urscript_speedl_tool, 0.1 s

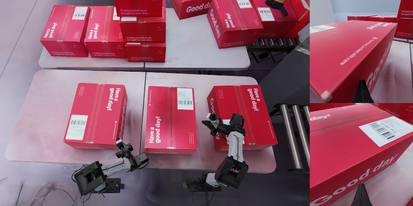R 304 1059 364, -74 47 48, 55 0 84, 0. L -210 1102 264, -50 13 86, 87 1 50, 0. Camera 1248, 1 91 42, 100 -1 0

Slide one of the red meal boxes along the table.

speedl(in_tool([0.000, 0.000, 0.000, 0.00, 0.00, 0.00]), a=5) # right
rq_move(255) # right
speedl(in_tool([-0.005, -0.020, 0.001, 0.00, -0.03, -0.05]), a=5) # left
rq_move(255) # left
